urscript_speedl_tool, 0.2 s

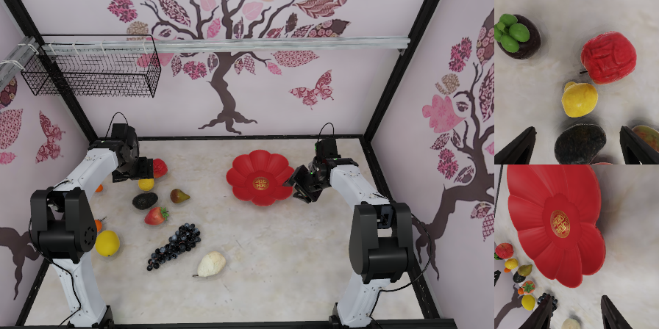R 141 774 535, -51 80 31, 68 59 -43, 49. L -372 786 602, -6 92 38, 99 0 14, 81. Camera 889, 0 77 64, 100 0 0

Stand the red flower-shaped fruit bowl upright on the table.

speedl(in_tool([0.016, -0.010, 0.001, 0.08, 0.17, 0.17]), a=5) # right
rq_move(119) # right
speedl(in_tool([0.000, 0.000, 0.000, 0.00, 0.00, 0.00]), a=5) # left
rq_move(35) # left
